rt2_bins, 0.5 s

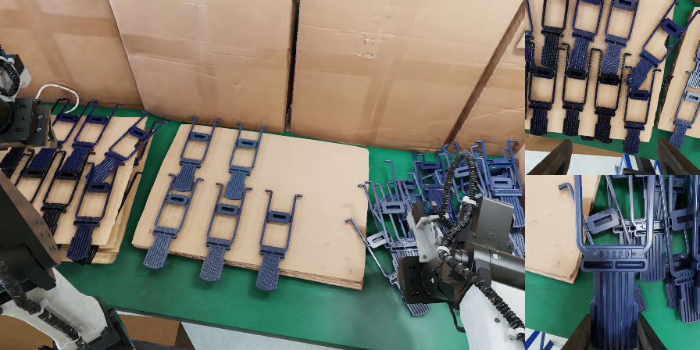R 190 -235 94, 38 12 -92, 24 -97 -3, 37. L 261 422 230, 32 7 -94, 23 -97 1, 76. Camera -111 -32 728, 59 10 -80, 16 -99 0

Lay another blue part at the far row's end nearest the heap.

0 145 142 128 127 129 121 184 128 128 128 128 128 128 48
